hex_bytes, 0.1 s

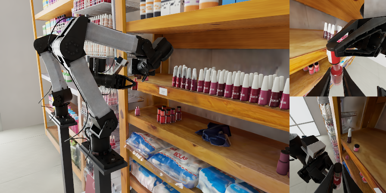R -34 102 931, -35 27 90, 94 13 33, 20. L -48 161 924, 97 9 -22, -19 -20 -96, 28. Camera 379, 0 23 97, 100 0 0

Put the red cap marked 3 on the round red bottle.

7F27FF802800800800E8E8148067FA7FB8127F3D74
